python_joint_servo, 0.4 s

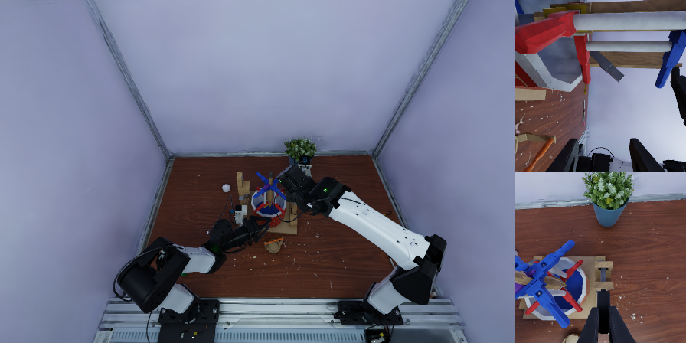R joints 48 94 96 -61 35 44, 331 -79 275, 71 -8 -70, -10 -99 1, 12. L joints -35 87 17 61 28 -86, 258 35 151, 47 -88 -12, 6 -10 99, 50. Camera -104 50 895, 64 3 -77, 1 -100 -3
right.servo_j([0.836, 1.640, 1.677, -1.065, 0.608, 0.764])
right.gripper.move(0.012)
left.servo_j([-0.604, 1.514, 0.304, 1.061, 0.483, -1.504])
left.gripper.move(0.050)

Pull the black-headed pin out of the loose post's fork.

right.servo_j([0.867, 1.616, 1.659, -1.100, 0.627, 0.804])
right.gripper.move(0.010)
